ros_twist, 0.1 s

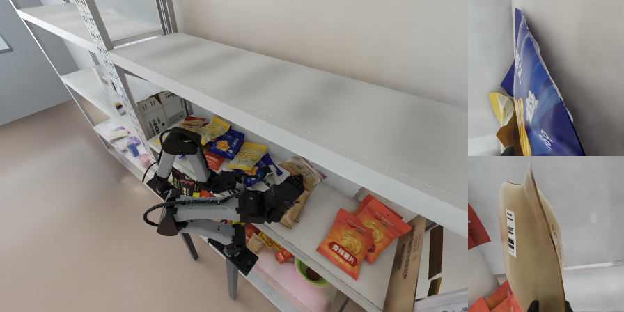R 251 -324 303, 99 3 -13, 13 -22 97, 16. L 306 -63 29, 91 -21 -36, -37 -1 -93, 40. Camera -211 -417 846, 53 45 -72, 64 -77 0

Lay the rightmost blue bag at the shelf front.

right_twist: {linear: {x: 0.000, y: 0.000, z: 0.000}, angular: {x: 0.00, y: 0.00, z: 0.00}}
right_gripper: {position: 0.014}
left_twist: {linear: {x: -0.002, y: 0.004, z: 0.002}, angular: {x: 0.00, y: 0.00, z: 0.00}}
left_gripper: {position: 0.016}
